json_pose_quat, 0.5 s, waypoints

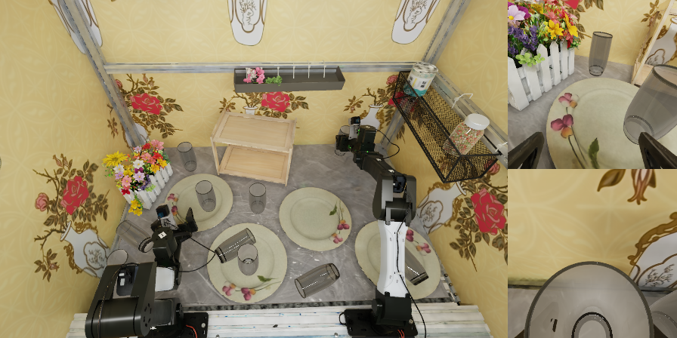R 702 -350 99, 91 7 -40, 7 -100 -3, 65. L 327 331 104, 97 10 -22, 13 -98 14, 91. Camera -125 61 887, 64 0 -77, -2 -100 -1
{"right": {"position": [0.702, -0.350, 0.099], "rotation": [0.029, -0.837, -0.021, -0.547], "gripper": 0.065}, "left": {"position": [0.327, 0.331, 0.104], "rotation": [0.015, 0.774, 0.097, 0.625], "gripper": 0.091}}

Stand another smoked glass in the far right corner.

{"right": {"position": [0.708, -0.356, 0.091], "rotation": [0.005, -0.826, -0.002, -0.564], "gripper": 0.024}}
